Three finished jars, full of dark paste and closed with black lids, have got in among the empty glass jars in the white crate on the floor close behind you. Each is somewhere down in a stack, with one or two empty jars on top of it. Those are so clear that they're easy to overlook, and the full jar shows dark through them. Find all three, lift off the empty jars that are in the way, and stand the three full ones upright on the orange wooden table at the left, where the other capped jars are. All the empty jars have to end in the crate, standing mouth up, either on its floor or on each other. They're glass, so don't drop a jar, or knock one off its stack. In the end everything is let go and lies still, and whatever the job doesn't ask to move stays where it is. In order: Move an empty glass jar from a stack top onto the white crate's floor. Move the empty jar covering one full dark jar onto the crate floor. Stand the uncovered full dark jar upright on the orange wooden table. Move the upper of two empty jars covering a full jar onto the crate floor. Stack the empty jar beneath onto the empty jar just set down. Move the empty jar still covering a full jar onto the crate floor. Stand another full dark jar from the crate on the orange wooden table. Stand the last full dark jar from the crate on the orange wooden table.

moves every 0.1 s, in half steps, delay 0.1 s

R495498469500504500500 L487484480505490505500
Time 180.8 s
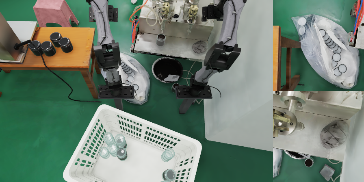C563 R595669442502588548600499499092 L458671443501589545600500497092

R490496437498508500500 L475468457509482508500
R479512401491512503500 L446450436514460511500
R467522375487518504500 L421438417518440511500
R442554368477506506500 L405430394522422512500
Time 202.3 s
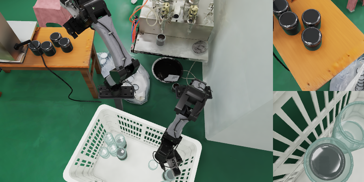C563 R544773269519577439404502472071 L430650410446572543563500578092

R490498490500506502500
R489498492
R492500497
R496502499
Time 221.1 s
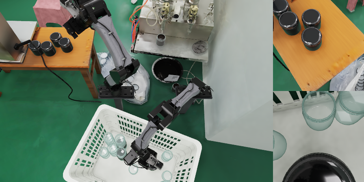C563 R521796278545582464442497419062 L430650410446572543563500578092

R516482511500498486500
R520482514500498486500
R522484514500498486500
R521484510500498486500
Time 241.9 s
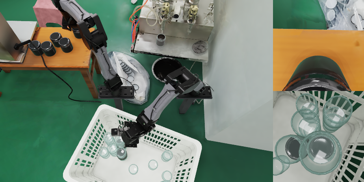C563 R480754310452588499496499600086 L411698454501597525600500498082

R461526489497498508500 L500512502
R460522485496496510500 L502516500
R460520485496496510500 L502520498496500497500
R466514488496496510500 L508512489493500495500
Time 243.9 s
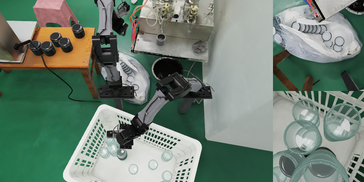C563 R473763309451587497496501600086 L476688439520596521571500429091

L654586488486548508500
L654584488488548510500
L654584488490546510500
L651584483492546513500
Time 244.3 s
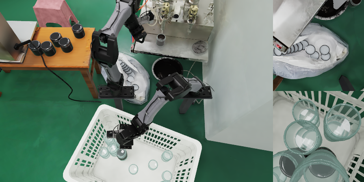C563 R473763309451587497496501600086 L504694434527596511542498409091

L649582481494546513500
L643578484496544513500
L637568491500542510500
L614546499505532505500
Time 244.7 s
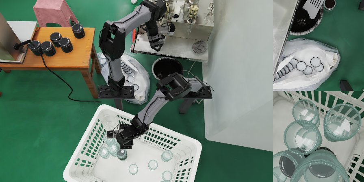C563 R473762309451587497496501600086 L529702427526597499514495401091

L591534501508526503500
L559524508508516503500
L541522511507512505500
L522530512505506507500
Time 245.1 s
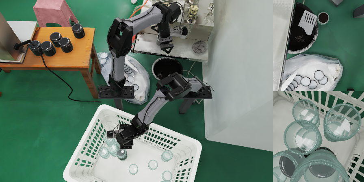C563 R473762309451587497496501600086 L543702425529596498501498400091

L512536512502504511500
L508540514502504511500
L506540513502502513500
L506540513502502513500
L506540513502502513500
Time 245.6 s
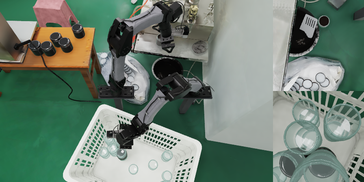C563 R473763309451587497496501600086 L544702425530595499500499400091

L504534513500502510500
L502520511501502504500
L501506506
hold
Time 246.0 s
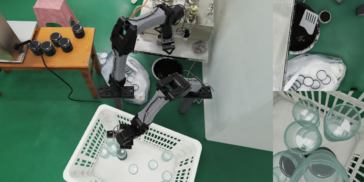C563 R473763309451587497496501600086 L545706426525597499499499400091

hold
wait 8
R498506500
R494512501 L499502496
R492514501500500500495
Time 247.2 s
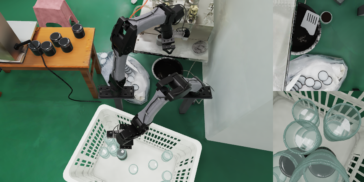C563 R473763309451587498496500600086 L545706427526597499498500400091

R490514500500500502495
R490506500500500502490
R490500498499500504490
R488496498497500504490
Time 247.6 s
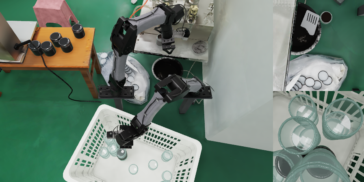C563 R473766309452588498496499600076 L545706427526597499498500400091

R488496498499500504492
R490496498499500504495
R490496498
R494498501
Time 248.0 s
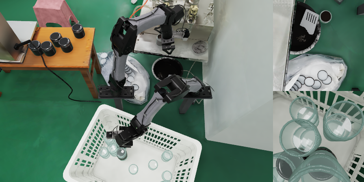C563 R472766309452588498496500600066 L545707426525597499498499400091

R494498501
R494498501
R494498499
R496498499
hold
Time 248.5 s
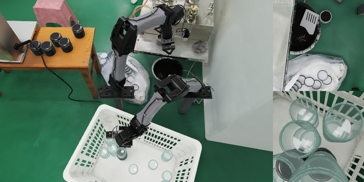C563 R472766309452587498496500600066 L545707426525597499498499400091

hold
hold
hold
hold
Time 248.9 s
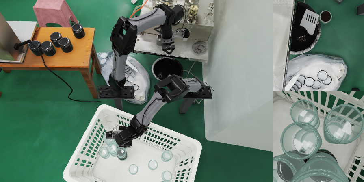C563 R471765309451587498496500600066 L545707426525597499498499400091

hold
R502502502500500500495
R500502502500500500495
R500504502500500500490
R502504502500500500490
R502506502500500498490
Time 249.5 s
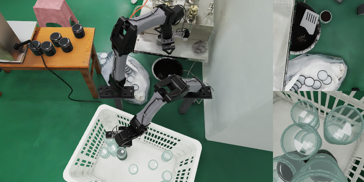C563 R471765309451587497496500600060 L545707426525597499498499400091

R504508503500500498495
R500476502500500502495
R496442499497500504495
R509430497501502504505
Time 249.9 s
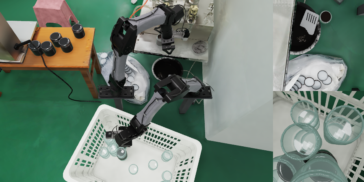C563 R471765309451587497496500600060 L545707426525597499498499400091

R519418495503502505500
R552412483503512507500
R580412469499520508500
R613462467502532502500
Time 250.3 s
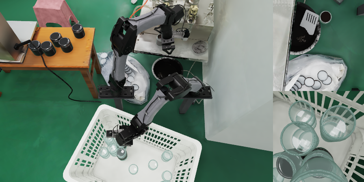C563 R474761309450587501498498600060 L545707426526597499498499400091

R628512475505542497500
R611556491503556496500
R593584504502568498500
R573626513502578498500
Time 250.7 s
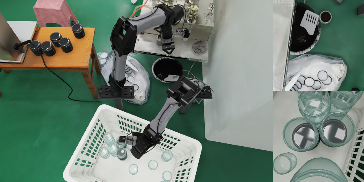C563 R491763301451587507512499599060 L545707426526597499498499400091

R561646512502582500500
R548644506499578506500
R542634501498572510500
R533614500498554510500
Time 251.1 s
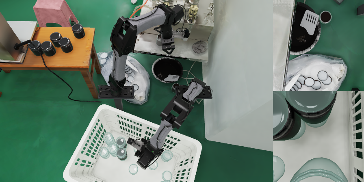C563 R499789300458588523545498589060 L545707426526597499498499400091

R522598500498540510500
R516572511503526507500
R508554514504518503500
R504530511504512503500
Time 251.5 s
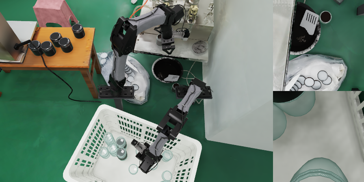C563 R502808300461588529561501579060 L545707426526597499498499400091

R501516506504508503500
R503504505504506503500
R504498503504506503500
R505496507506504501500
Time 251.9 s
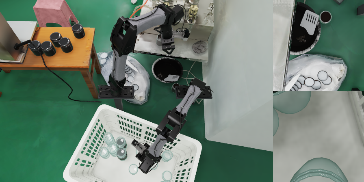C563 R502812300462588529563502578060 L545707426526597499498499400091

R507498507506504501500
R507498509506504501500
R508496510506504501500
R508496510506504501500
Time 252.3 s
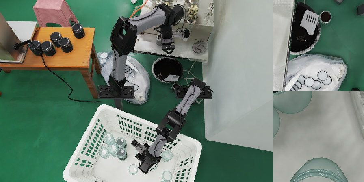C563 R502812300461588529563502578060 L545706426526597499498499400091

R508496510506504501500
R508496510506504499500
R506496511508504499500
R506496511508502499500
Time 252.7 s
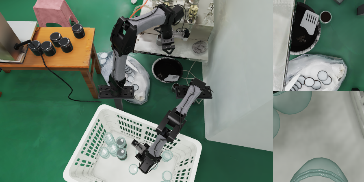C563 R501812299461588529564503577060 L545706426526597499498499400091

R508496514508502499500
R510498514507500497500
R508500510
R507500505
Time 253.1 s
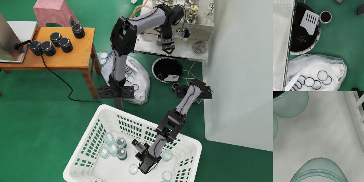C563 R502812301461587531565502576060 L545706426526597499498499400091

R506500503
R504500501
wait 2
R502502500
R502506500
R502508500500498500525
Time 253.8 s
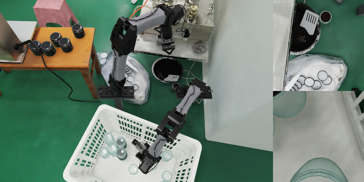C563 R502812301462587532565501576060 L545706426526597499498499400091

R502510500500498500525
R502510500500498500515
R502512500
R504512501
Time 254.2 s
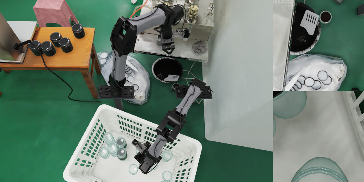C563 R502812301461586532565501576084 L545706426526597499498499400091

R504514503
R502484490
R499456480496500499500
R510440467494500499500
R516422452488500500500
R496388440478490498495
R476364437470480497495
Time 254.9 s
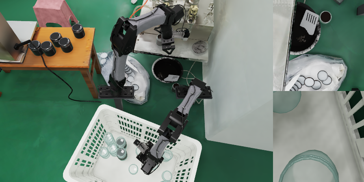C563 R506808301462586534563497577083 L545706426526597499498499400091

R451344453470454487491
R433338462469430480493
R419348476473410477500
R418362482475396478500
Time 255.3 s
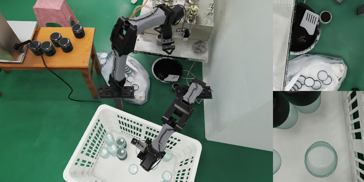C563 R503787300465591521547498588073 L545706426526597499498499400091

R428382484481384479500
R441394488486376477500
R446402495489370482500
R451404504493368483500
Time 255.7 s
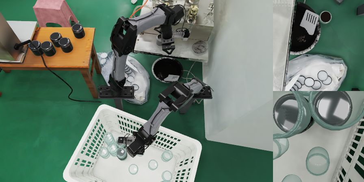C563 R493773304473596503501497600073 L545706426526597499498499400091

R449422512493368483500
R445436515491368482500
R441436514490378486500
R441440514490386490500
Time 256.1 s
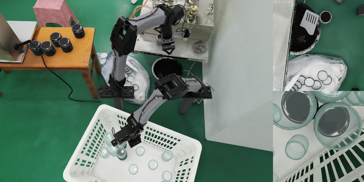C563 R485765311486599495446496584073 L545706426526597499498499400091

R448460507489404494500
R459480505489418494500
R473512491489442496500
R480530476488460500500
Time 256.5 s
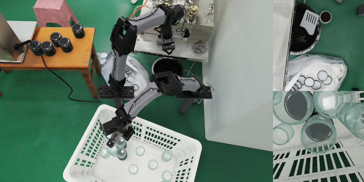C563 R475758315491599491416497555073 L545706426526597499498499400091

R489532470486476500500
R487524467484484501500
R479508466481490505500
R476496463481492507500
